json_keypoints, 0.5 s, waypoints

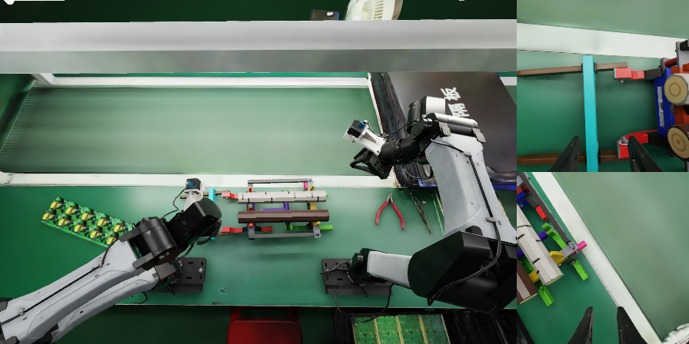R 279 -253 181, 21 44 -88, 84 -54 -7, 24. L 149 158 102, 47 -13 -87, 1 -99 16, 46. Camera 3 5 773, 38 2 -92, 1 -100 -2
{"right": {"points": [254.5, -305.7, 286.0, 261.0, -241.5, 182.4, 297.8, -265.3, 179.3]}, "left": {"points": [92.0, 174.3, 206.6, 149.0, 125.7, 107.2, 148.6, 190.8, 97.0]}}

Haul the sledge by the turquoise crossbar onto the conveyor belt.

{"right": {"points": [254.8, -305.8, 286.2, 261.2, -241.5, 182.7, 298.1, -265.4, 179.5]}, "left": {"points": [92.3, 178.6, 190.1, 154.1, 136.1, 90.7, 150.5, 201.6, 82.5]}}
